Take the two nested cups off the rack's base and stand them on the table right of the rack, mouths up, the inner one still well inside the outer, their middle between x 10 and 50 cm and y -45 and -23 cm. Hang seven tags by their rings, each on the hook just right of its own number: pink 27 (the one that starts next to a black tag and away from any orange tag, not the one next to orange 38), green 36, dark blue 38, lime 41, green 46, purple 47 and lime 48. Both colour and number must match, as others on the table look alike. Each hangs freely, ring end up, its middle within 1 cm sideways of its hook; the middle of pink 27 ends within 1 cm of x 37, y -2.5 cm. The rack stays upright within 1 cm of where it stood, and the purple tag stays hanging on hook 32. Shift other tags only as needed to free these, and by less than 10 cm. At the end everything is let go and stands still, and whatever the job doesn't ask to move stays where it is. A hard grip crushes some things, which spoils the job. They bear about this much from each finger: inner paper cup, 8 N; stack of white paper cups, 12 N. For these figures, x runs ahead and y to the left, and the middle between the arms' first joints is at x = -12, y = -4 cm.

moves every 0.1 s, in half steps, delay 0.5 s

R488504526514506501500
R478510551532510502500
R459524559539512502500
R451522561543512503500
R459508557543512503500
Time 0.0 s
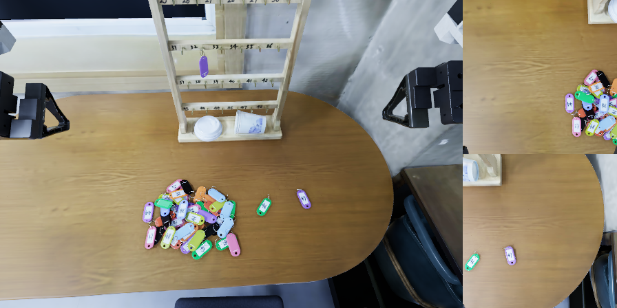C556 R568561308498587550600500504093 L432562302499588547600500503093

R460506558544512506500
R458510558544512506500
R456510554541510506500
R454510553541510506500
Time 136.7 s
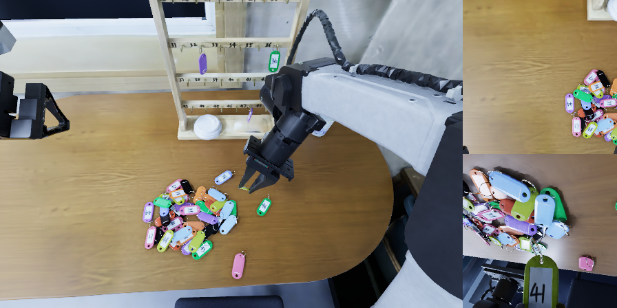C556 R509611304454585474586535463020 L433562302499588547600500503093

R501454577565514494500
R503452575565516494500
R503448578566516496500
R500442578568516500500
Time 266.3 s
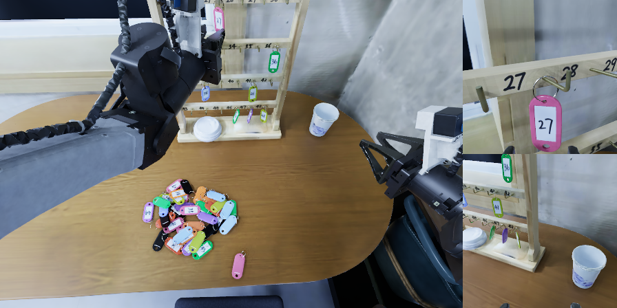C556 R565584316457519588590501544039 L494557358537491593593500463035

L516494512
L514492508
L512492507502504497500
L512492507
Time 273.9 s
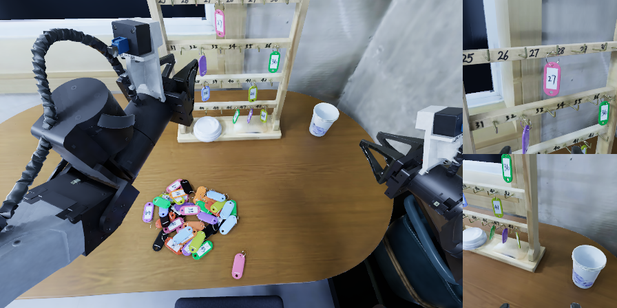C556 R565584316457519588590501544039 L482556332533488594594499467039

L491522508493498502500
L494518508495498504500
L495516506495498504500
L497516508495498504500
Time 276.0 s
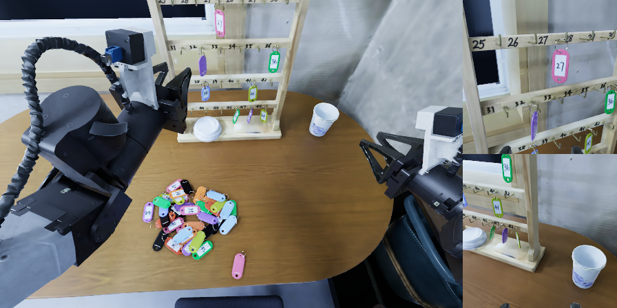C556 R565584316457519588590501544039 L480559331531491595595500469039

hold
hold
hold
hold
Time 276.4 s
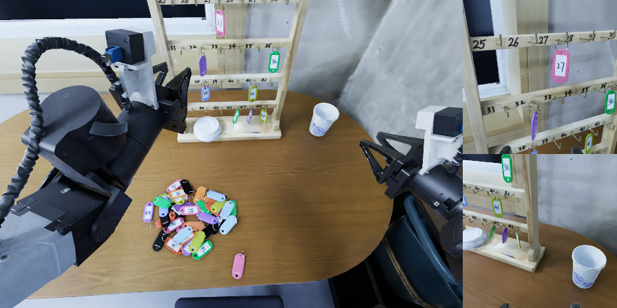C556 R565584316457519588590501544039 L480559331531491595595500469039

done
